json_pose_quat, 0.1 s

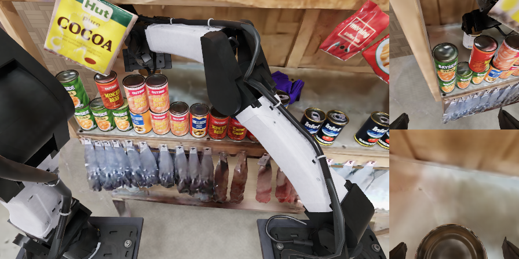R 519 169 96, 73 8 -68, 13 -99 2, 92. L 203 355 222, 84 -26 -48, -29 -96 1, 85. Camera -129 12 494, 67 1 -74, 2 -100 0
{"right": {"position": [0.519, 0.169, 0.096], "rotation": [0.017, -0.913, -0.064, -0.402], "gripper": 0.092}, "left": {"position": [0.203, 0.355, 0.222], "rotation": [0.079, 0.850, -0.126, 0.505], "gripper": 0.085}}

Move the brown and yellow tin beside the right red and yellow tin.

{"right": {"position": [0.510, 0.169, 0.091], "rotation": [0.028, -0.917, -0.075, -0.391]}, "left": {"rotation": [0.079, 0.850, -0.127, 0.505], "gripper": 0.086}}
